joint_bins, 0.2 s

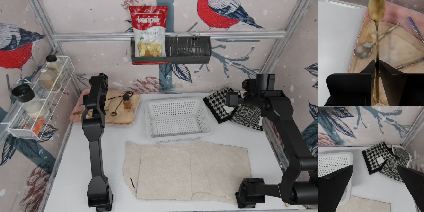R joints 0 71 75 -44 1 0, 356 -309 295, 76 -1 -65, -2 -100 0, 86. L joints 6 143 131 -77 -23 -94, 481 424 64, -1 39 -92, 98 16 6, 5. Camera -199 71 899, 65 -1 -76, -2 -100 0

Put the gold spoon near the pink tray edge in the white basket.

128 128 128 128 128 128 255 118 120 124 130 132 142 0
